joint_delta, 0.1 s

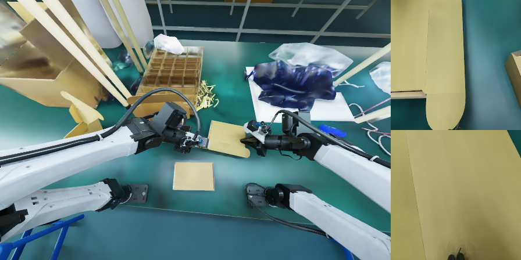R joints -2 69 30 -33 -41 -56, 220 -206 75, 26 66 -71, 89 -45 -9, 0. L joints -45 87 49 -18 30 54, 198 -1 102, -1 -69 -72, -95 22 -20, 0. Camera 66 4 554, 39 1 -92, 2 -100 -1

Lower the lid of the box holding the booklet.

R500516502499502499501 L451572536545456448500
